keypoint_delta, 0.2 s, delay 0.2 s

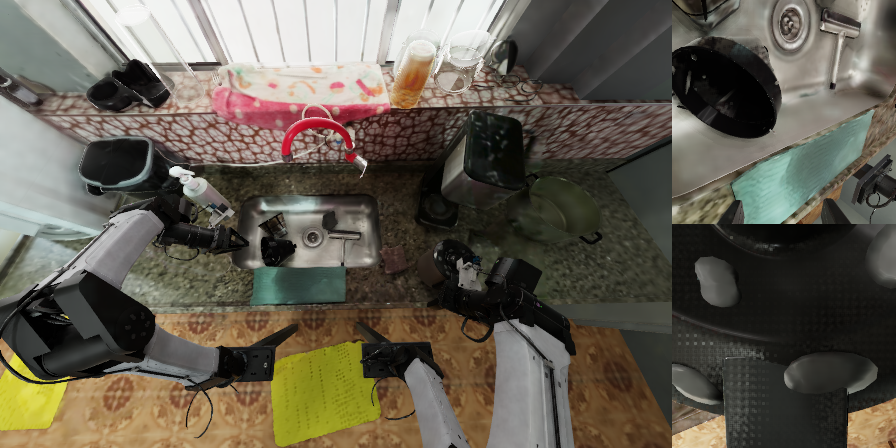R 315 560 12, 5 99 13, 92 0 -39, 28. L -291 579 166, 63 77 2, 77 -63 7, 45. Camera 675, 1 92 38, 100 -1 0

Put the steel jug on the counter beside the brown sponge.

R499516505531496506481496528 L512564507513476498530482500
